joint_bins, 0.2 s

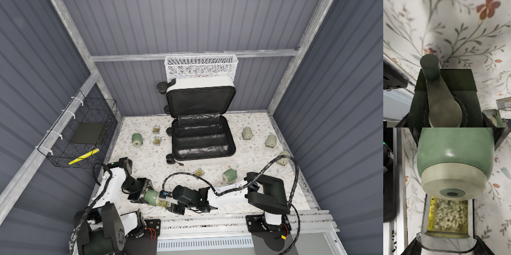R joints 78 109 57 9 0 -1, 99 164 44, 15 71 -68, 98 -19 2, 53. L joints 11 69 40 -76 25 -60, 123 257 80, -13 -46 -88, 97 -26 -1, 62. Camera -124 49 873, 65 -1 -76, -4 -100 -2

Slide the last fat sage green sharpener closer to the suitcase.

128 133 133 127 128 128 116 134 119 123 129 131 136 142
